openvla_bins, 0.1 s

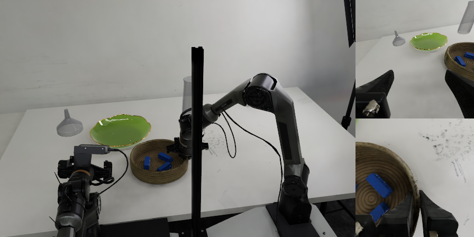R 31 136 1192, -2 51 86, 100 -7 7, 11. L -275 139 1013, -11 -18 98, 99 5 12, 100. Camera 747, -2 -87 -50

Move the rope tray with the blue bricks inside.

128 128 128 128 128 128 0 128 128 128 128 128 128 255
